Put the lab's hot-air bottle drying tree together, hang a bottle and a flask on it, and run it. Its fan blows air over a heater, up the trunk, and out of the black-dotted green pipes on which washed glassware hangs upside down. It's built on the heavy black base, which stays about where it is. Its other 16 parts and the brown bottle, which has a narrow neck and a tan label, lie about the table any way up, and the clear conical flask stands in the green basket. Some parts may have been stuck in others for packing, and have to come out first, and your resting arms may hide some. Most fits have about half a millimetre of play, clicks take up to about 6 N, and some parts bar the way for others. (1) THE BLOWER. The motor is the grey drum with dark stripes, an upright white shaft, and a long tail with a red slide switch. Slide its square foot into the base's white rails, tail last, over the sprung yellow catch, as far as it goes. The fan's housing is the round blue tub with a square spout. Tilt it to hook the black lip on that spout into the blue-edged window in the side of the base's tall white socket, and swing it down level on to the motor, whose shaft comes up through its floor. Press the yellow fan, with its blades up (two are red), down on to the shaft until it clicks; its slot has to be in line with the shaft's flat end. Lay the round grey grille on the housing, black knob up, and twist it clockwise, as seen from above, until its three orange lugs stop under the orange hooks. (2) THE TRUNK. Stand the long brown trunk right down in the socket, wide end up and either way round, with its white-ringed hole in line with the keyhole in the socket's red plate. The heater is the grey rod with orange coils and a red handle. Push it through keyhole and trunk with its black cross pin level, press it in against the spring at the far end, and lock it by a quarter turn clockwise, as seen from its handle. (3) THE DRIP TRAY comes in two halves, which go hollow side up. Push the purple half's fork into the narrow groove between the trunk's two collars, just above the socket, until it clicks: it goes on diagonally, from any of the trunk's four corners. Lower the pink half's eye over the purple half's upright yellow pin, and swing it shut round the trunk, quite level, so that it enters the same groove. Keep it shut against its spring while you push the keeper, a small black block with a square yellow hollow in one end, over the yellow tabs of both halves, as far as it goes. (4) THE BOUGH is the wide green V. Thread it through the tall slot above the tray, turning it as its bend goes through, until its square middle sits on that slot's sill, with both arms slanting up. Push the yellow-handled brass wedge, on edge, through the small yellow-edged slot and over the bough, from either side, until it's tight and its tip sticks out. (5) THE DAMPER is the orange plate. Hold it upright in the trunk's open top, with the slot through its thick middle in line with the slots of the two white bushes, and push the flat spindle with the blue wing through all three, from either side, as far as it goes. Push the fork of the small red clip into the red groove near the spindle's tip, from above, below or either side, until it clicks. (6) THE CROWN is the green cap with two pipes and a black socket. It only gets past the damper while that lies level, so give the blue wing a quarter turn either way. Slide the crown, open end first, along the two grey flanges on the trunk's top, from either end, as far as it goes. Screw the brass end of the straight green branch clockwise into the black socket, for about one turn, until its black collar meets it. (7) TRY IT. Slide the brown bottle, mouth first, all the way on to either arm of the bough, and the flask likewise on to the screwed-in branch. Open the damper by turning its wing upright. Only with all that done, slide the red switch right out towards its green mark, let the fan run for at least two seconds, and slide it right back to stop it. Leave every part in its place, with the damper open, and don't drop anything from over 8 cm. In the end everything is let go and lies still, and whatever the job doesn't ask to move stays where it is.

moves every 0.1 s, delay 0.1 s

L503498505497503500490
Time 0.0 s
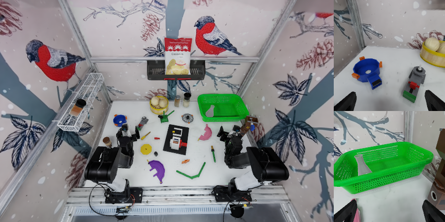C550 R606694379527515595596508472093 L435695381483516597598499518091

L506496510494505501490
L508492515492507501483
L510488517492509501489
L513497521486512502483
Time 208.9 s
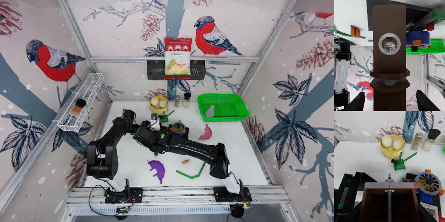C550 R484663363496552585600499505066 L484681363590544506494500600059

L499500500500500500460
L500500500500500500460
L500500500500500500465
L500500500500500500465
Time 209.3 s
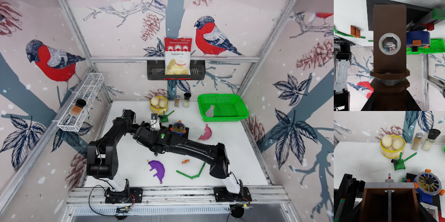C550 R484663363496552585600499505066 L484681362590544506494500600036

L500500500500500500465
hold
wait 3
R500500500500500500514
R500500500500500500513
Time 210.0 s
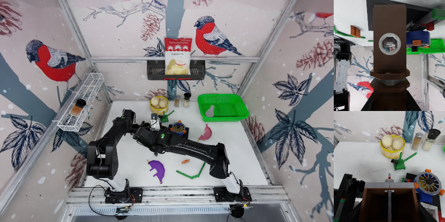C550 R484663363496552585600500505072 L484682363589544506494499600036

R500496493500500500512
R502493486 L501497499
R504485473 L502496499
R505478460 L502496499
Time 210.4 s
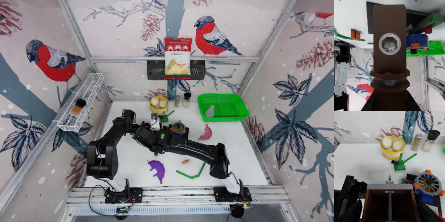C550 R484659360495551586600501505078 L483682363589546506493499600036

R505484466 L502496499
R508497480498501497500 L502496499
R510510494497502494500 L502496499
R510511500497503495500 L502497499
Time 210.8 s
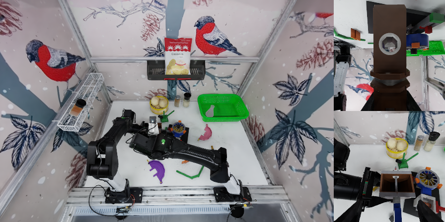C550 R483655352493551586600503507078 L483682363589545506493499600036

R508510500498502495500 L501497499
R505509500498502496500
R503507500499501497500
R501506501
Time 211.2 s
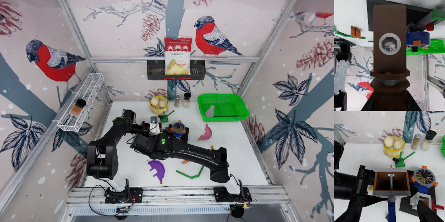C550 R485655352495552586600501505078 L484681362590544506494500600036

R499507501
R499507501
R498507500
R498506500
R498506500
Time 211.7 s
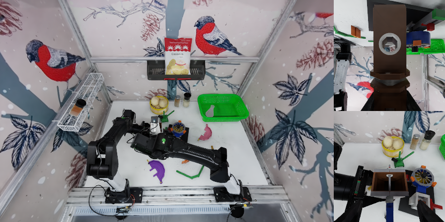C550 R485655352495552585600501505078 L484681362590544506494500600036

R499505500
R499503500
hold
hold
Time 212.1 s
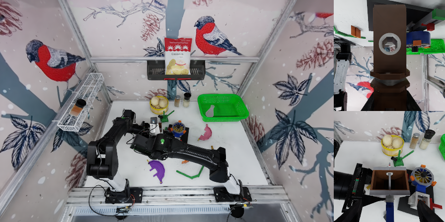C550 R485657352496552585600499505078 L484681362590544506494500600036

hold
hold
R508494500497498505500
R516490501494497510500
R524483501492495515492
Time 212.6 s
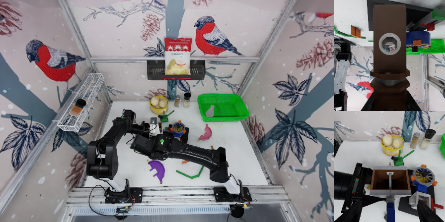C550 R488661353497555584600498505077 L484681362590544506494500600036

R525467500491494522492
R523460498491492526491
R520463497490490527495
R521471496488489526491
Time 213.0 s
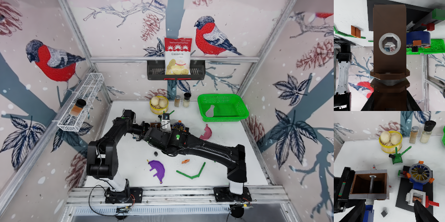C550 R499653354483559579598519506065 L484681362590544506494500600036

R521473496487488527494
R521474494487487528491
R521473493487486529494
R520479491488485529491
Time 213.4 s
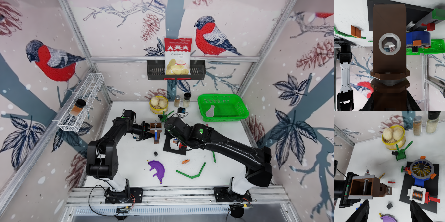C550 R510650356469563571592539506055 L484681362590544506494500600036

R518484491488484529494
R516499489489483529494
R514507489490483529500
R503502488493484524500
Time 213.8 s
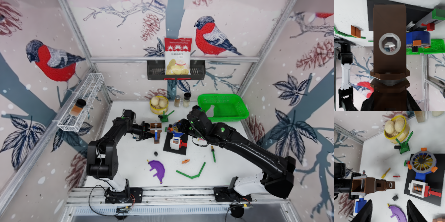C550 R524656357450564559579561501047 L484681362590544506494500600036

R498500488496485523500
R497501491498486524500
R504512490497487524500
R502501492499489520500
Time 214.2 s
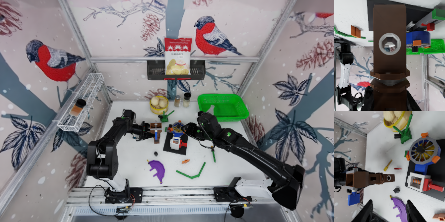C550 R529667357439561551570572499047 L484681362590544506494500600036

R498496492500488521500 L503493500500501500490
R499496493501488523500 L506487500499502500490
R505508492499488524500 L509480501500503500490
R503501493500490519500 L508482502
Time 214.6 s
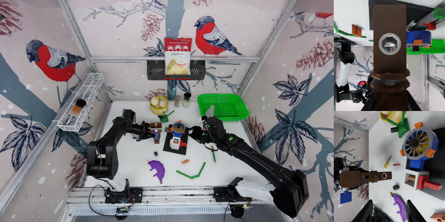C550 R533675357431555546560580496047 L485679362590544504495500600036

R500498492501488520500 L508483501499503500490
R501496494503488522500 L508483500498503500490
R507509493501488523500 L510480501498504499490
R503503493501489518500 L508485501499503499490
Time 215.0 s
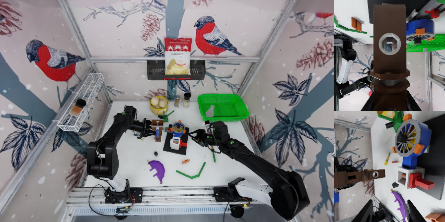C550 R539686357422547541547588490047 L488672363590544502499499600036

R499498493503487518500 L513486500498505499490
R499495495504487518500 L520484499497506499490
R504503493503488518500 L529484499498509499490
R507509493501489518500 L533488498498509499490
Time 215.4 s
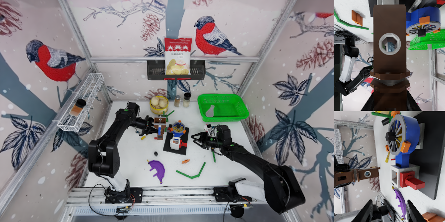C550 R542692357416539537538592488047 L493668362590544496505498600036

R501504493504488517500 L534495498497509499490
R495499494507487515500 L534500499496508500490
R492495494509487514500 L535501500497508500490
R492495495510487514500 L535501501498507500490
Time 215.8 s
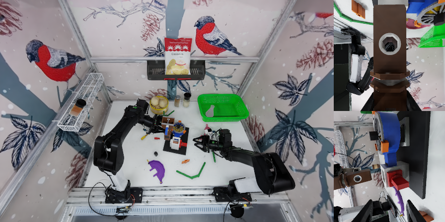C550 R544700356411532532528595485047 L504667360589543485517500599036

R492497495510488513500 L529502503499505499490
R491497495510489511500 L523503505
R490495495511489511500 L518503508
R491495495511489510500 L517503509
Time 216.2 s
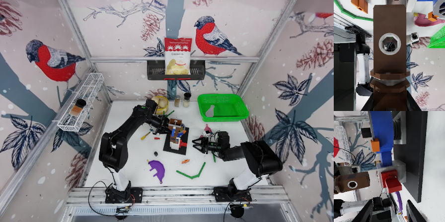C550 R543706357407524528521597487047 L512668359588543479523502597036

R491497495510489509500 L512504509
R491495494510490508500 L509505507
R491493494510490508500 L505505507
R493489494509492507500 L503506506
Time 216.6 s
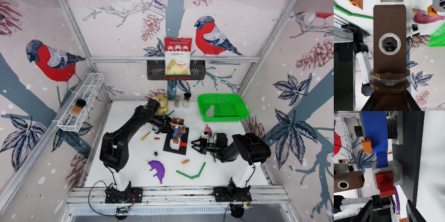C550 R542710357405519525517598490047 L514667360588542480522501598036

R493489494508492506500 L502506505
R493490494508492505500 L502506505
R493494494507492505500 L502506504
R492497494506491504500 L501505502
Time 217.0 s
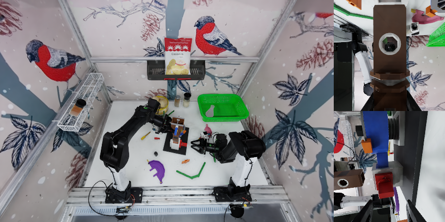C550 R541712358405517525515599492047 L515668361589542480521501598036

R492494494506492504500 L501503501
R492490495507492504500
R493488495507492504500
R494489495506493504500
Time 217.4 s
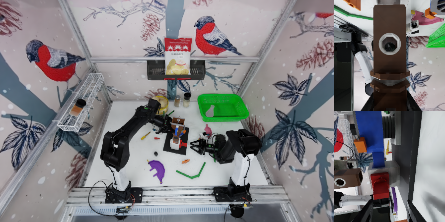C550 R541713358404515524514599493047 L515669361588542480521502598036

R495489495505493503500
R495489494504493503500
R495490495504494503500
R497492496503496502500
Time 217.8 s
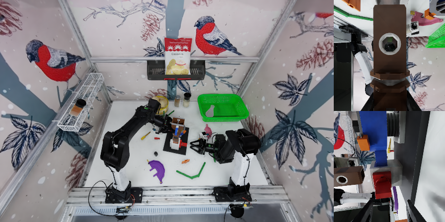C550 R540711357403513520512599496047 L515669361588543480521502598036

R498495498503497501500
R500497499
hold
hold
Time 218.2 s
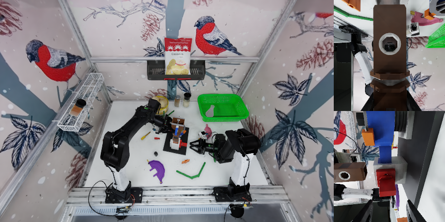C550 R539710356402511518511599498047 L515669361588543480521502598036

hold
hold
hold
hold
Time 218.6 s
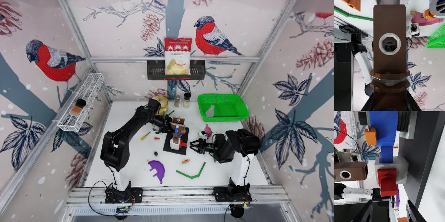C550 R539710356402511518511599499047 L515669361588543480521502598036

hold
hold
hold
hold
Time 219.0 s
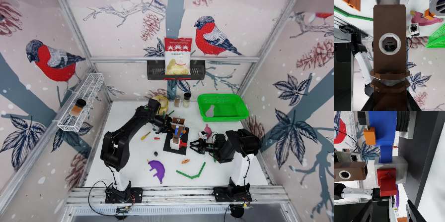C550 R539710356402511517511599499047 L515669361588543480521502598036

R495501501500498501500
R490501501500495501500
R486501501501493502500
R484503500500491502500
R485507498497491502500
R486507498497491502500
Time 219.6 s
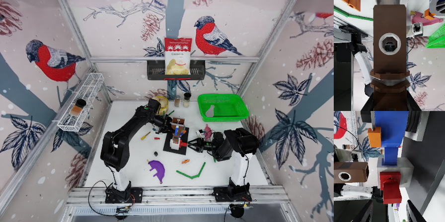C550 R534709358401509511510599504047 L515669361588543480521502598036

R487507497496491502500
R488507497496491502500
R492507497495493502500
R493507497495494502500
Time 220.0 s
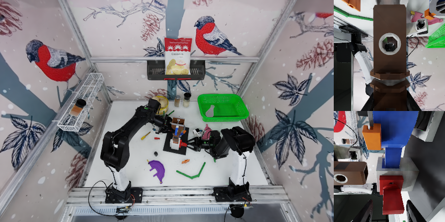C550 R531709358400507505508600505047 L515669361588543480521502598036

R492507497495494502500
R490505497497493502500
R489504498497493502500
R492504498497494501500
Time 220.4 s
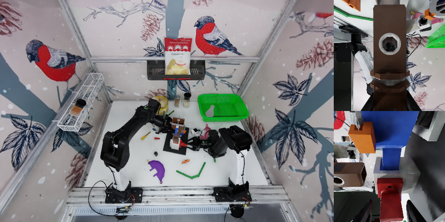C550 R529709358400506500506600504047 L515669361588543480521502598036

R496505497497496500500
R498506496496497500500
R499507496496498500500
R499506497497498500500
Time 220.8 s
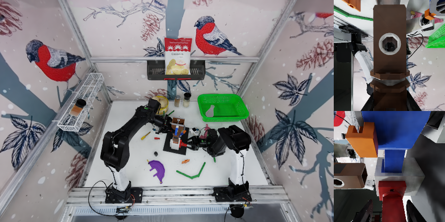C550 R528709358400505497505600504047 L515669361588543480521502598036

R499506497497498500500
R499506498497499500500
R499504498
R499502499
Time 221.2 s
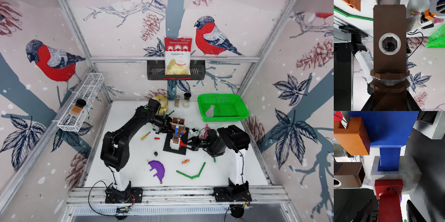C550 R528711357400505496505600501047 L515669361588543480521502598036

hold
hold
hold
hold
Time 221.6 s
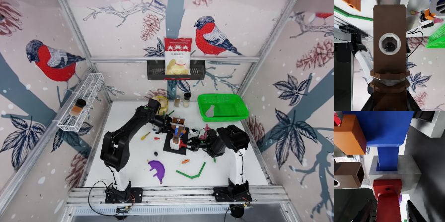C550 R528711357400505496505600501047 L515669361588543480521502598036

hold
R500500500500500500460
R500500500500500500460
R500501500500500500473
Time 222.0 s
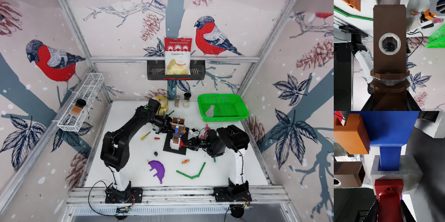C550 R528710357400504496504600503028 L515669361588543480521502598036

R500503500498501499473
R500503501498501499474
R500502501
R500502500
R500502500
R500502500
R500502500
R500502500
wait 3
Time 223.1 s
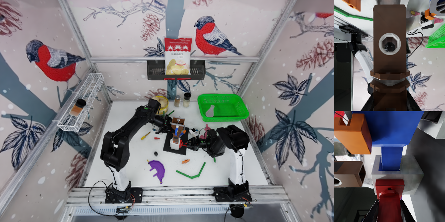C550 R528710357400504496504600503028 L515669361588543480521502598036

hold
R499502500
R497503500
R496503500498500501490
R495504501
R495504501
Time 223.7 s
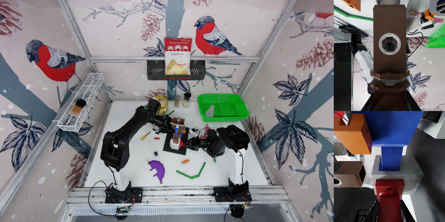C550 R528710357400504495504600503028 L515669361588543480521502598036

R496503501
R497503501
R497504500
R497504500
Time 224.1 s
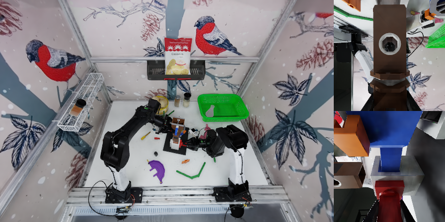C550 R527710358400503495503600502028 L515669361588543480521502598036

R497503501
R497503500
R497503501
R497503501
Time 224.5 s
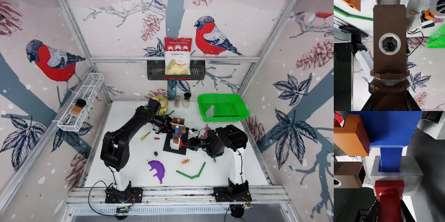C550 R527710358400503495503600503028 L515669361588543480521502598036

R497503501
R497503501
R497503501
R497503501
R497503501
R497503501
R497502500505501499490
R497501501511501498490
R497501500516501497490
R498500500519501496490
R498500500522501496490
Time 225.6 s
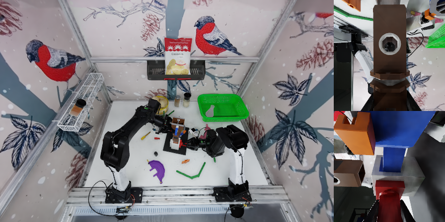C550 R527710358400506495505599514028 L515669361588543480521502598036

R497500500524501496490
R497501500525501496490
R497501500525501495490
R497501500525501495490
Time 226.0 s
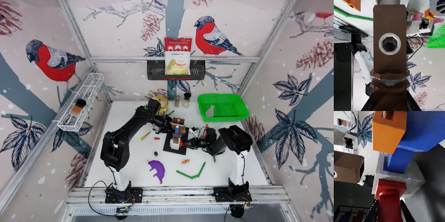C550 R527710358401510497508594532028 L515669361588543480521502598036

R497501500526501495490
R498501500526501494490
R497501500526501494490
R497501499527500494490
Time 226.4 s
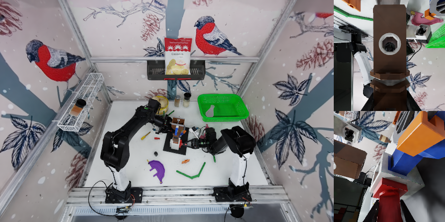C550 R527710358401515499512586550028 L515669361588543480521502598036

R498501499527500494490
R498501500526500494490
R497502499526500494490
R497501499526500494490
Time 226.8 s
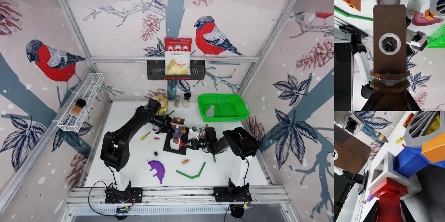C550 R528710358402519502516573567028 L515669361588543480521502598036

R497501499526501494490
R497501500526501494490
R498501500526500494490
R498501500526500494490
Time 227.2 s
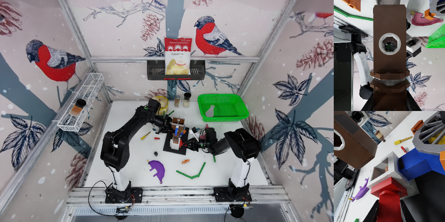C550 R528710358403522507519559579028 L515669361588543480521502598036

R497501500526500494490
R497501500526500494490
R498502499526500494490
R498502499526500494490
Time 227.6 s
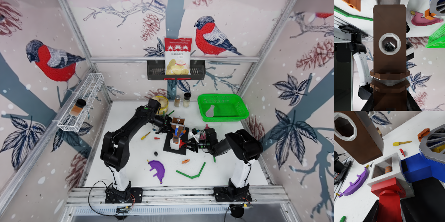C550 R528710358404525512521538590028 L515669361588543480521502598036

R498502499526500494490
R497501499526500494490
R497501499526500493490
R498501499525500493490
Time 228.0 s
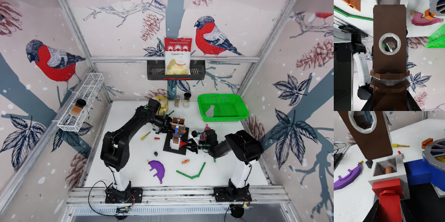C550 R528710358405526518523517596028 L515669361588543480521502598036

R498501499525500493490
R498502499519499495490
R498502499513499496490
R498502499508499497490
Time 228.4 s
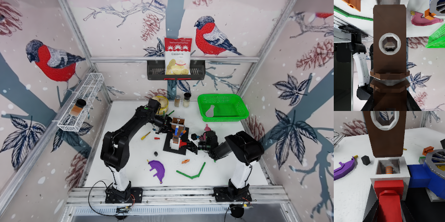C550 R527710358406527521523502597028 L515669361588543480521502598036

R498502498506500498490
R498502498505500498490
R498502498504500498490
R498502498503500498490
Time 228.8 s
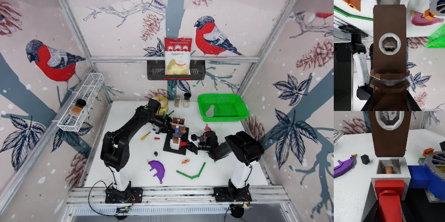C550 R527710358406527522523500597028 L515669361588543480521502598036

R498502498503500498490
R498502498503500498490
R498502498503500498490
R498502498503500498490
R498501499503500498490
R498501498503500498490
R500501498
R503501498502500499490
R505501498
R507500497
R509500497501500500490
R511500497
R510500496
